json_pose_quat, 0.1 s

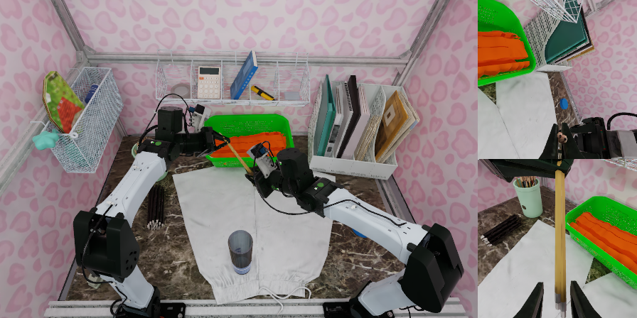R 346 5 237, 59 65 -47, 74 -67 0, 29. L 418 79 306, 37 -87 -33, -38 -47 80, 5. Camera -128 40 876, 64 0 -77, 0 -100 -1
{"right": {"position": [0.346, 0.005, 0.237], "rotation": [0.208, -0.784, -0.349, -0.468], "gripper": 0.029}, "left": {"position": [0.418, 0.079, 0.306], "rotation": [0.513, 0.813, -0.064, 0.266], "gripper": 0.005}}

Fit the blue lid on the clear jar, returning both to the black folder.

{"right": {"position": [0.324, -0.022, 0.249], "rotation": [0.204, -0.795, -0.339, -0.459], "gripper": 0.030}, "left": {"position": [0.418, 0.087, 0.307], "rotation": [0.497, 0.821, -0.064, 0.274], "gripper": 0.000}}
